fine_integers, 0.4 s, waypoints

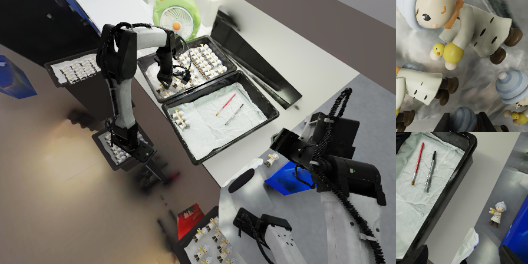R 237 -207 226, 51 30 -81, 10 -95 -29, 70. L 333 357 59, -15 1 -99, -92 -37 13, 28. Camera -84 -90 721, 38 24 -90, 54 -84 0
23680,-20718,22611,-27243,-288,-7682,7025,33268,35675,5901,25355,-17143,-1935,2813

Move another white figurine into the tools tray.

23652,-20719,22620,-27245,-303,-7801,7015,33483,35663,6163,25371,-17181,-1865,1496
